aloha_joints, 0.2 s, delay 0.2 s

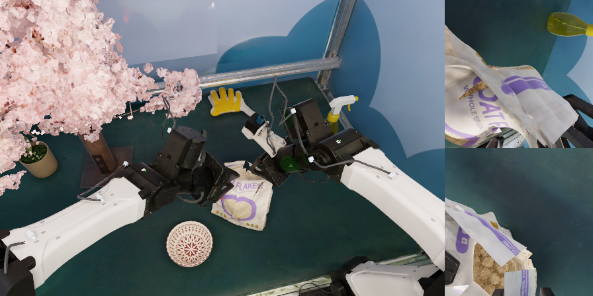R joints 18 68 59 -44 -16 -13, 286 -164 194, 46 43 -77, 60 -79 -8, 28. L joints -51 97 74 -18 17 -85, 266 -95 188, 23 -75 -63, 35 -54 77, 28. Camera -98 11 807, 59 -14 -80, -22 -98 1
[-0.884, 1.699, 1.298, -0.318, 0.305, -1.490, 0.30, 0.314, 1.178, 1.026, -0.773, -0.272, -0.227, 0.30]

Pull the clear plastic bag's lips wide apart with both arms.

[-0.870, 1.589, 1.308, -0.431, 0.323, -1.454, 0.30, 0.269, 1.191, 1.157, -0.871, -0.323, -0.347, 0.30]
